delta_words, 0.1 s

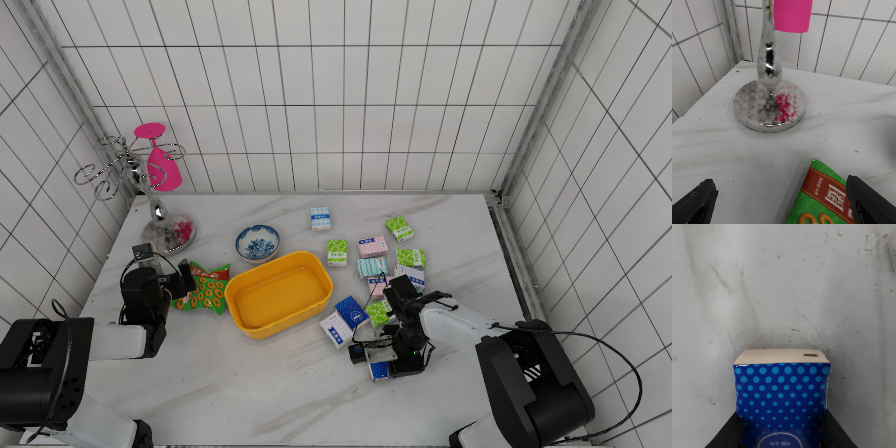R 111 861 323, -24 97 -5, -16 1 99, 45. L -415 777 523, -22 36 91, 96 -5 26, 93. Camera 878, -1 76 65, 100 1 0

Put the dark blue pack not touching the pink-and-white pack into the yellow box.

R up 3 tipaway 0 close 6 L right 0
